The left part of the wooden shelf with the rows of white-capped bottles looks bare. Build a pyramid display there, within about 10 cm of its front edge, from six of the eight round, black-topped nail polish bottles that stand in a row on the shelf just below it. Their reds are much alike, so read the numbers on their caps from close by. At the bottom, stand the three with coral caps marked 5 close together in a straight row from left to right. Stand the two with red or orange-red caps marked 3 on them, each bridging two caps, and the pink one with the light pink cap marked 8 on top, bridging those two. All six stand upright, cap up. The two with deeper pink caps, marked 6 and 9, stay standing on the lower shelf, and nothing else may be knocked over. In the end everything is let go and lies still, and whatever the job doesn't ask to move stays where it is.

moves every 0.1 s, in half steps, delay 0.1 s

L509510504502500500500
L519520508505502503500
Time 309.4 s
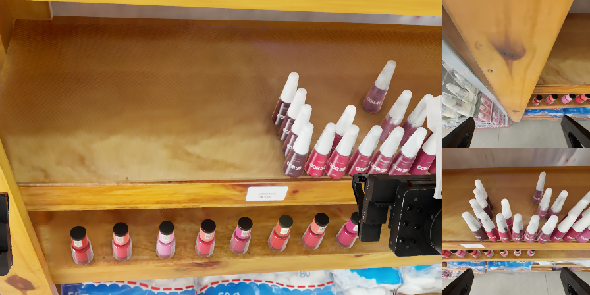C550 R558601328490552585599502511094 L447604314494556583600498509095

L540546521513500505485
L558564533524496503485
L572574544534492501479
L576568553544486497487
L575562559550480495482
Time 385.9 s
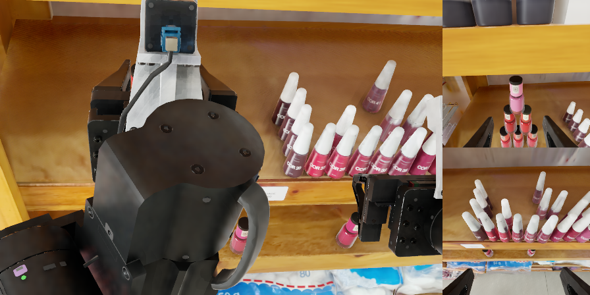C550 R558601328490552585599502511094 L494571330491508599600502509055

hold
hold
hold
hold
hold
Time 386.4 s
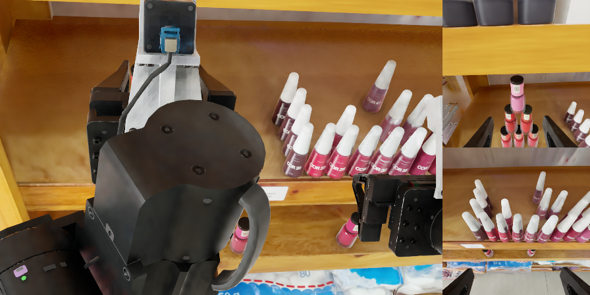C550 R558601328490552585599502511094 L493571330491508599600502509055

hold
hold
hold
hold
hold
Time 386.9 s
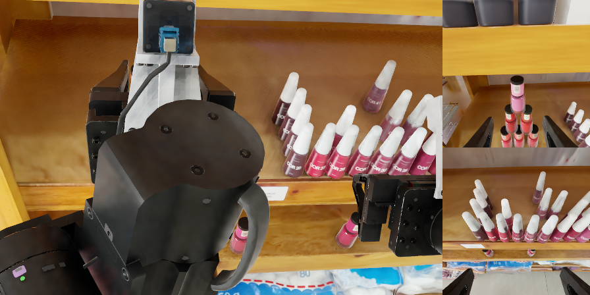C550 R558601328490552585599502511094 L493571330491508599600502509055

hold
hold
hold
hold
hold
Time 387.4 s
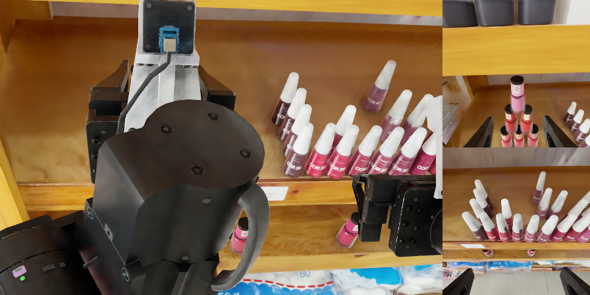C550 R558601328490552585599502511094 L493571330491508599600502509055

done
